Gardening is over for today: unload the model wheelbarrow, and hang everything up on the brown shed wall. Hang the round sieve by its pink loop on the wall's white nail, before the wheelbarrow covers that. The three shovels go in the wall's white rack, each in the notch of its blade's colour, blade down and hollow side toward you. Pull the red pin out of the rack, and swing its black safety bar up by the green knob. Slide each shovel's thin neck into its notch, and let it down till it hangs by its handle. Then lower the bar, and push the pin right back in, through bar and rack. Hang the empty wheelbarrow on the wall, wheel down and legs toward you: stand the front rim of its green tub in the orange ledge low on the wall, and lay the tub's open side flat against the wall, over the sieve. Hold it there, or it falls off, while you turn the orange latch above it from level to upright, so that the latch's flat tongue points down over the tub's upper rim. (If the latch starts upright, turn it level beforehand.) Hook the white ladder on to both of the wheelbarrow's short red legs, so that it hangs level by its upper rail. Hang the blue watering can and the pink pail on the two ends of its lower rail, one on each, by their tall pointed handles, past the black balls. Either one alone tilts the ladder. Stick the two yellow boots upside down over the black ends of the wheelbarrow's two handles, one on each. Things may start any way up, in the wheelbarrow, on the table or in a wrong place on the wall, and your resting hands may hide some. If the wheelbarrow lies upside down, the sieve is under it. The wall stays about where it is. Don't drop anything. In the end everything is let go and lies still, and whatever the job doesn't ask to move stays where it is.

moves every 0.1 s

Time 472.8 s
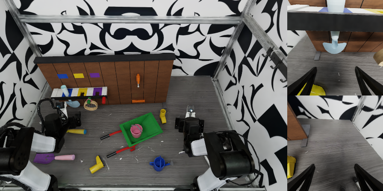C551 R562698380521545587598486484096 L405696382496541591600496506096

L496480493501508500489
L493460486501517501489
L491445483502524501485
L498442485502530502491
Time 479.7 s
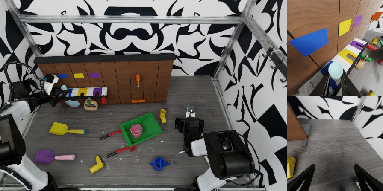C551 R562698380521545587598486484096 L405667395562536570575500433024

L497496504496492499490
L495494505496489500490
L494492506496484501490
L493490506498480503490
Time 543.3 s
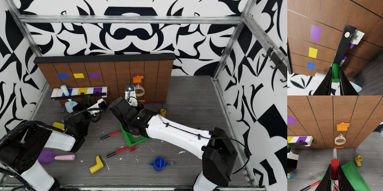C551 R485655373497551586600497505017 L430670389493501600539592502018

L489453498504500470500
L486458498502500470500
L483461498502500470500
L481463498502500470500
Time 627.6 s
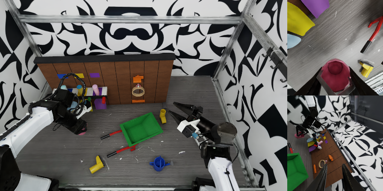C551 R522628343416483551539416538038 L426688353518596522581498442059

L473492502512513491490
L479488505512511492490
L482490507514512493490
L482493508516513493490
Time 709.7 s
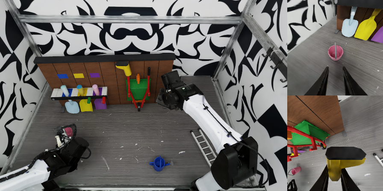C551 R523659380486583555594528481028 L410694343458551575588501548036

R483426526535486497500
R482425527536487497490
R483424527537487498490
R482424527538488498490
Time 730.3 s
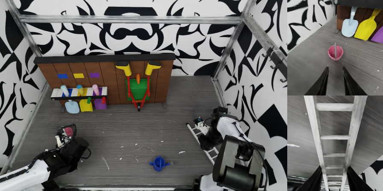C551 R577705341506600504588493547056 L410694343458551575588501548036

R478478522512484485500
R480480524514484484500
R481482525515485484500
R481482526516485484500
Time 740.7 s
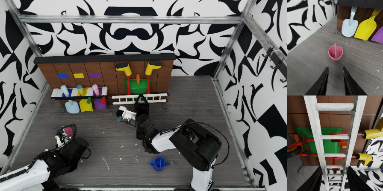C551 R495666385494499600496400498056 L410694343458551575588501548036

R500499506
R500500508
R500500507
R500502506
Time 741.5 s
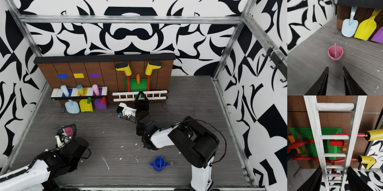C551 R495666390495498600496400498056 L410694343458551575588501548036

R499502507
R499502509
R500501507
R499501507
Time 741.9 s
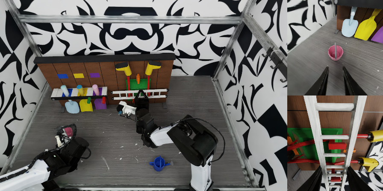C551 R494666393495498600496400498056 L410694343458551575588501548036

R499502507
R499502509
R499502507
R500502504
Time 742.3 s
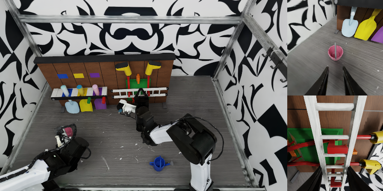C551 R494666395495498600496400498056 L410694343458551575588501548036

R499502501
R499502500
R500502500
R500502500
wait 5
R500509500
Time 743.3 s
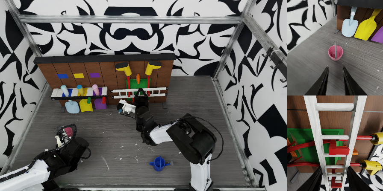C551 R494666395494499600496400498056 L410694343458551575588501548036

R500518500
R500516500
R501508499
R502500498501500501518
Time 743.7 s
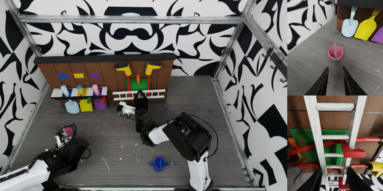C551 R494671396494499600495400499058 L410694343458551575588501548036

R502500498501500501518
R502500498501500501512
R502501498
R502502498
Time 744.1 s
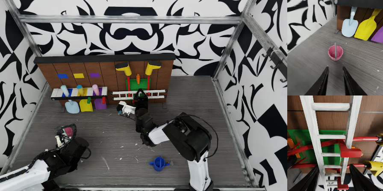C551 R494670396494498600497400498072 L410694343458551575588501548036

R502503498
R502504499
R501503499
R501502485
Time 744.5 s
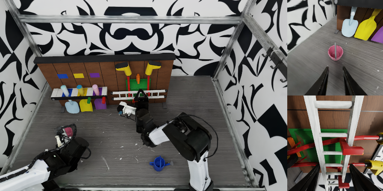C551 R494671395494498600496400498072 L410694343458551575588501548036

R502501470
R502499469
R502493469499503504500
R504493472497506508500
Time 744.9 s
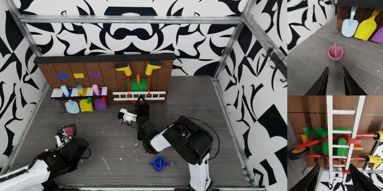C551 R495674387493501600495400501073 L410694343458551575588501548036

R510492474494510515494
R513493476492512520494
R516497477490514523493
R517504476488515523500
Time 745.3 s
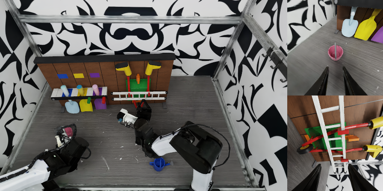C551 R497672380502507600515401507065 L410694343458551575588501548036

R517509472486515522495
R517511469486515521500
R518510467486515521500
R518508466486516522500
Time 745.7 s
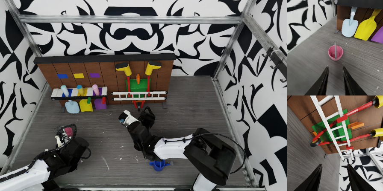C551 R501675372510522597538409517061 L410694343458551575588501548036

R518505465487517522495
R518503462487517522495
R520505458487517521495
R523505455487517520500
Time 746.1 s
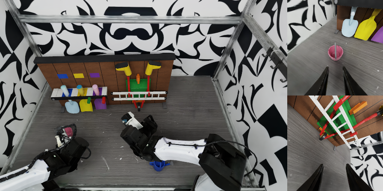C551 R503677362515538591561424522055 L410694343458551575588501548036

R524504453487517520500
R524503451487516520500
R523502449488516520495
R523501448488516520495
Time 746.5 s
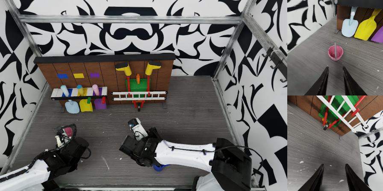C551 R506680348516553583578442522052 L410694343458551575588501548036

R519498462491513514500
R520496463491513514500
R519495460491513515500
R515493464493510512500
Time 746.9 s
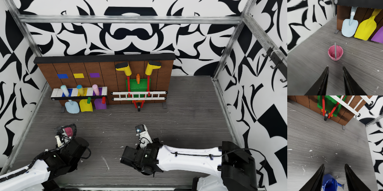C551 R509682337515564576589458518050 L410694343458551575588501548036

R516493462493510513494
R518494460492511513494
R517494463493510511500
R519495461492510511500
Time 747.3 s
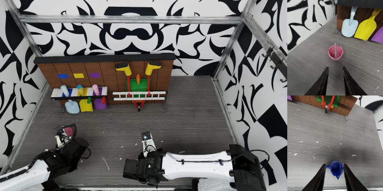C551 R510683325510572569596474513045 L410694343458551575588501548036

R521496459492511511500
R521496461493510510500
R523497461493511509492
R525498464493512508492
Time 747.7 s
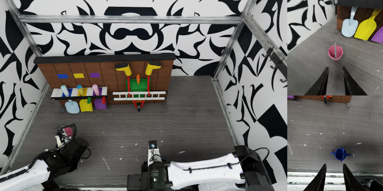C551 R511683313502579561599491508039 L410694343458551575588501548036

R525499467494511506500
R525498475496509504500
R524502490498507500500
R522505501500505498500
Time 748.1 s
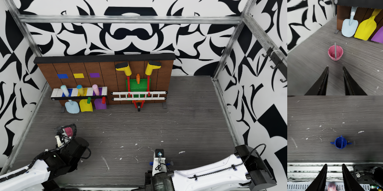C551 R513685304499583556600501501037 L410694343458551575588501548036

R519507507501503496500
R514505508502501497500
R512504508502500498500
R511503507502499497500
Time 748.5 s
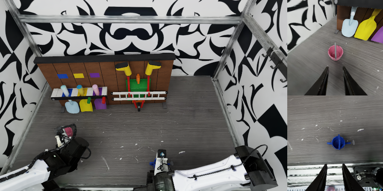C551 R515689305500584555600502497037 L410694343458551575588501548036

R511502507502499497500
R510502507502499496500
R511501507502498496500
R511498506503498496500
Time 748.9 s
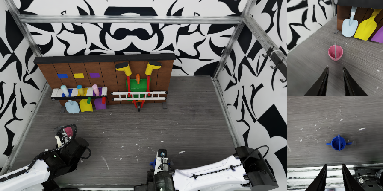C551 R515691306500584554600503496037 L410694343458551575588501548036

R511496505503497495500
R511494504503497495500
R512494504503497495500
R512494504503498495500
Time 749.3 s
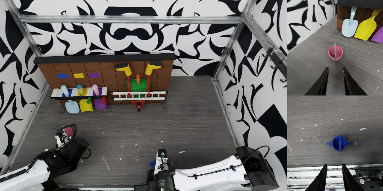C551 R515691306498584554600504497037 L410694343458551575588501548036

R512495504503498494500
R511496504503499494500
R508497504503499496500
R505497503502499497500
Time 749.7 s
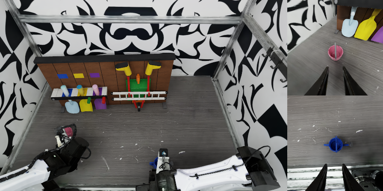C551 R518690307502583556600499498037 L410694343458551575588501548036

R502498502
hold
hold
R498500500
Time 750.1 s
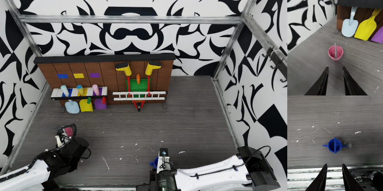C551 R518690308503583556600498499037 L410694343458551575588501548036

R498500499
R498500499
R498500499
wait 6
R500506506500501504500 L496504507501499501500
R501511511501500506500 L493507513
R502515514501500507500 L492509516501498501500
R501513513502499506500 L496510515
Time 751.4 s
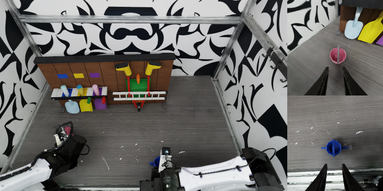C551 R519693310500583556600503497037 L407696346454550573585502552036

R497511510502498504500 L500507515
R496509508501498503500 L501506513502503498500
R497509507 L501504511502503498500
R498508507 L501506510501503499500
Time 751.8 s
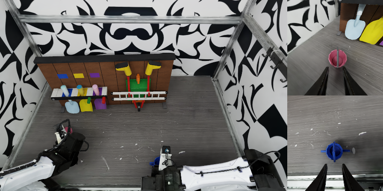C551 R519696313497582557600506497037 L406698349454549574585502552036

R498509507 L500506509500503499500
R498509506 L500507509500503499500
R499507504 L501505507500503499500
R499505502 L503504505500503499500
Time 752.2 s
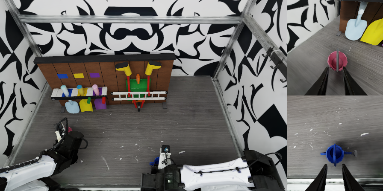C551 R518697314496582557600506497037 L405699351454549574585502552036

R500503501 L503502503500503498500
R501503501 L502503501
R501503501 L502503500
R501503501 L502502500
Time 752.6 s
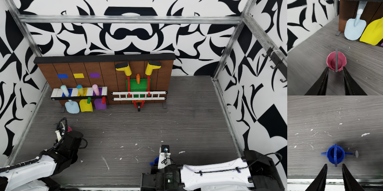C551 R518698314496582557600506498037 L405699352455550574586502551036

R501503500 L502502500
hold
hold
hold
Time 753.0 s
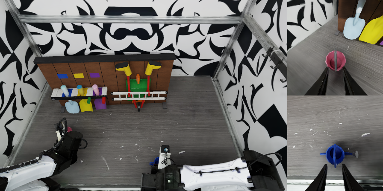C551 R518698315496582557600506498037 L406700352457550575587501550036

hold
R500500500500500500462 L499500500500500501464
R500500500500500500462 L499500500500500501464
R500500500500499500485 L499500500500500501485
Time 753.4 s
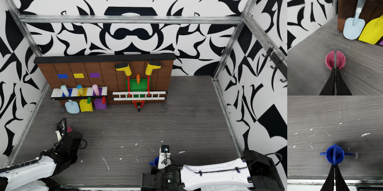C551 R518698315496582557600506498005 L406700352457550575587501550004

hold
hold
hold
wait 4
R500484500 L500483500
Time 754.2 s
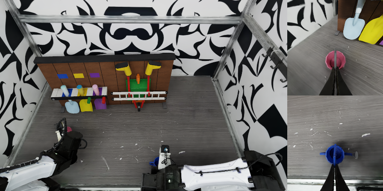C551 R518698315496582557600506499005 L406700352457550575587501549004

R500468500 L500466500
R503462510499501499496 L512459506500503500497
R506463521497501498496 L524460511500506500497
R512475523496500495496 L526477509496508502497
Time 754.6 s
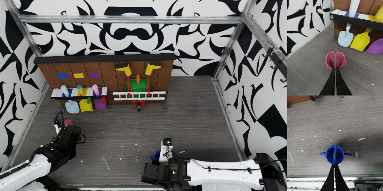C551 R520688320497582557600508494005 L410687355461548579589497546004

R513484525495496494496 L531487507496509503497
R509488528494494495496 L534489507497509502497
R507488534494494497496 L541486511499511501497
R497488523496492500496 L528486509500507500497
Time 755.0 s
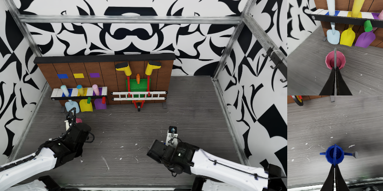C551 R528686329505585552599500490005 L422686357469551580594502535004

R493487525498490501496 L529486508501506499497
R493488529499489502496 L534486507501508499497
R499486539499492502496 L545485508501510499497
R493487530500492503496 L532486507501507498497
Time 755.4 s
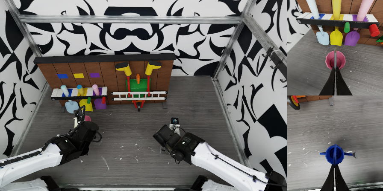C551 R531685338506587549600498492005 L433684359477551583597503525004

R491485531502490503496 L532487505501506498497
R492485535503490503496 L535488504501507498497
R497483543504492503496 L546488504501510499497
R498481549506492503496 L548487502501510498497
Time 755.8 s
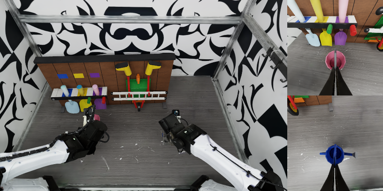C551 R534684346505588548600496496005 L444682359485552584599503515004

R496480551508491503496 L547487500501510498497
R496480550509491503496 L544487500501509498497
R493482552509491503496 L535489507501507498497
R490483553509492503496 L526491514501505498497
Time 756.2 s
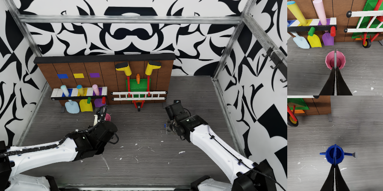C551 R537682359505586550600494500005 L456681360493551585600503506004

R488483547508493503496 L518492515501504498497
R486484544507494504496 L514492517501503497497
R486484540507495504496 L510491518501502497497
R487486538506496504496 L509490518501502497497
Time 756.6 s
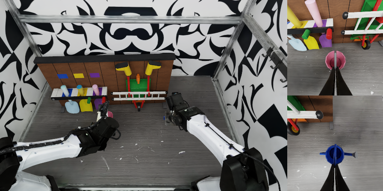C551 R536682369504585552600494503005 L457681364494552585600504505004

R488487533506497504496 L509490516502502497496
R489487527506498504496 L510491512502503497497
R489487521506498505496 L510491513502502497497
R490488516505498505496 L509491513501502497496
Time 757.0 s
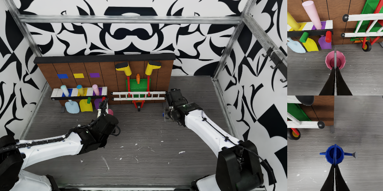C551 R536681373503585553600494504005 L457681367494552585600504504004

R490488514505498505496 L509491514501502497497
R490488514505498504496 L509491514502502497497
R490488514505498504496 L509491514502502497496
R490488514505499504496 L509491514502502497496
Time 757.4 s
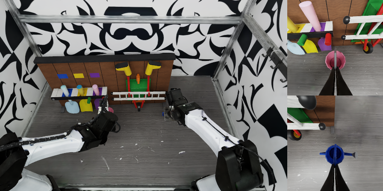C551 R535680375502585553600495505005 L457681370494552585600504504005

R492490512504499504496 L509490511502502497496
R494494507503499503496 L509490508502502497496
R497498503 L510490506502502497496
L509491505501501497496
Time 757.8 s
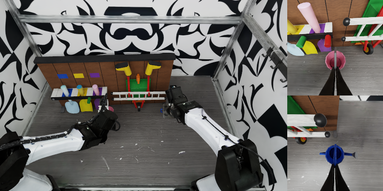C551 R533678377499583556600498506005 L458681371495552585600504504005

L509491505501501496496
L507493504501501497496
L504497501
hold
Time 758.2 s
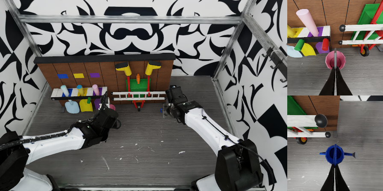C551 R533678377498583556600498506005 L459679372497551586600502503005

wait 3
R500501502 L500500503
R500501505 L500500506
R500501508 L499500508
R499498510 L499499510
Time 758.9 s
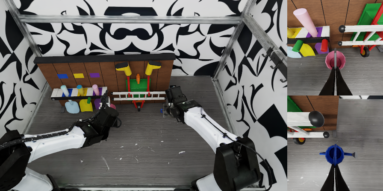C551 R533680378499583555600497505005 L460679374497552586600501503005

R498496508 L499498507
R498495509 L500498508
R498496509 L500498508
R498496511 L500498510
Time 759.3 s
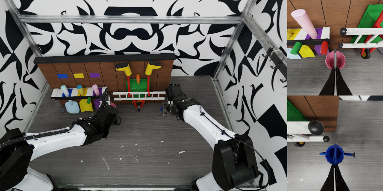C551 R533679380499583555600497505005 L459679376497552585600501503005

R498497511 L500498510
R498497508 L500497508
R498496508 L500498508
R498496509 L500498509
